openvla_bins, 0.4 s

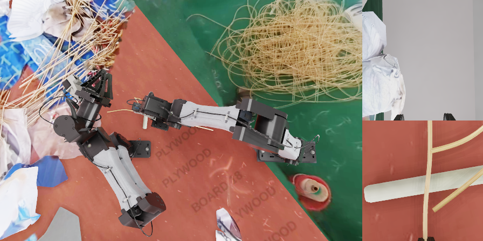R -100 -14 842, -40 5 92, 24 -96 16, 4. L -231 -138 635, 42 -91 1, -17 -9 -98, 32. Camera 844, -11 -15 -98

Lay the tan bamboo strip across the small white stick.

129 129 137 128 128 128 0 128 128 128 128 128 128 88
